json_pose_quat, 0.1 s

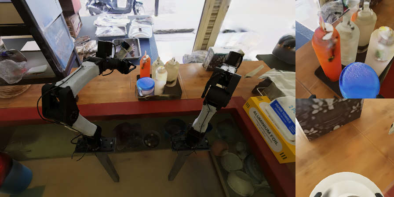R 387 -526 189, 66 -46 -59, -57 -82 0, 55. L 351 66 277, 57 -67 -48, -76 -65 0, 62. Camera -342 -4 796, 65 -3 -76, -3 -100 1
{"right": {"position": [0.387, -0.526, 0.189], "rotation": [0.135, 0.851, -0.267, 0.432], "gripper": 0.055}, "left": {"position": [0.351, 0.066, 0.277], "rotation": [0.214, 0.780, -0.360, 0.465], "gripper": 0.062}}

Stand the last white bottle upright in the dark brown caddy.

{"right": {"position": [0.390, -0.525, 0.219], "rotation": [0.142, 0.836, -0.258, 0.463], "gripper": 0.015}}
